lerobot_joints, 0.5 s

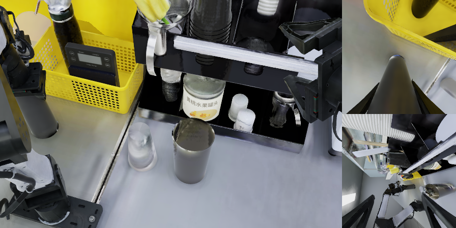R joints 24 43 68 -44 -19 75, 197 -117 397, 68 68 -29, -9 -32 -94, 91. L joints 36 74 56 -63 3 14, 196 403 126, 16 6 -99, 37 -93 0, 57. Camera -212 -52 770, 57 16 -81, 28 -96 0
{"right_j1.pos": 24.2, "right_j2.pos": 43.1, "right_j3.pos": 68.5, "right_j4.pos": -44.0, "right_j5.pos": -19.3, "right_j6.pos": 75.0, "right_grip.pos": 99, "left_j1.pos": 35.7, "left_j2.pos": 73.9, "left_j3.pos": 56.1, "left_j4.pos": -63.2, "left_j5.pos": 2.8, "left_j6.pos": 14.1, "left_grip.pos": 62}

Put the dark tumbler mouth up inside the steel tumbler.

{"right_j1.pos": 24.2, "right_j2.pos": 43.1, "right_j3.pos": 68.5, "right_j4.pos": -44.0, "right_j5.pos": -19.3, "right_j6.pos": 75.0, "right_grip.pos": 100, "left_j1.pos": 31.9, "left_j2.pos": 67.9, "left_j3.pos": 67.6, "left_j4.pos": -78.6, "left_j5.pos": 5.5, "left_j6.pos": 7.6, "left_grip.pos": 47}
